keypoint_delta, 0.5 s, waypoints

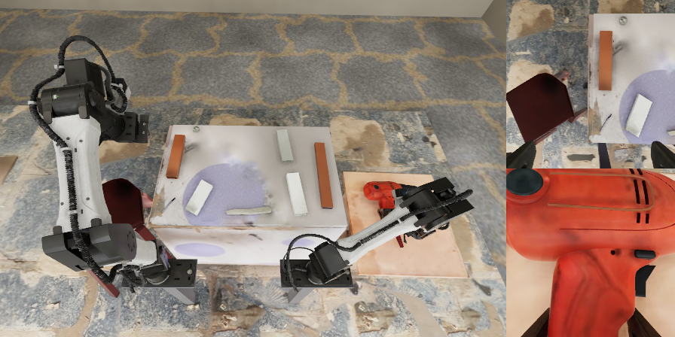R 543 989 450, -7 71 70, 100 2 7, 59. L -309 549 460, -1 88 47, 100 1 0, 94. Camera 1007, 1 84 55, 100 -2 0

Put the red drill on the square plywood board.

R501504503538500503465498497 L500500500
